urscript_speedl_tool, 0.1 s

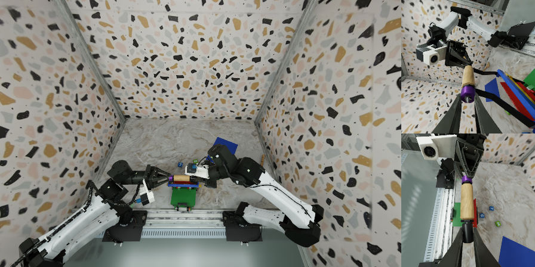R -1 588 242, -72 69 8, 0 -11 99, 18. L -118 591 245, 100 1 3, -1 98 -22, 22. Camera 872, 3 76 64, 100 -4 0

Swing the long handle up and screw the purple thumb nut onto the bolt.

speedl(in_tool([0.000, 0.000, 0.000, 0.00, 0.00, 0.00]), a=5) # right
rq_move(255) # right
speedl(in_tool([0.003, 0.001, 0.000, -0.03, 0.01, -0.01]), a=5) # left
rq_move(255) # left
